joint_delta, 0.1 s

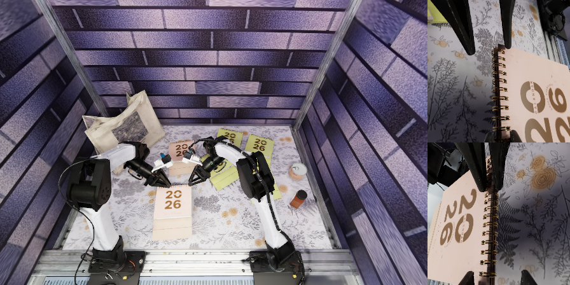R joints 31 133 105 -71 -62 -49, 291 37 104, -50 72 -48, 74 6 -67, 39. L joints -6 112 76 -75 54 77, 275 139 109, -29 -78 -56, -86 -5 51, 15. Camera -124 -55 882, 64 -1 -77, 0 -100 1

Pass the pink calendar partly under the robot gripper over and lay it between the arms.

R526455435611498588493 L501500499502501499485
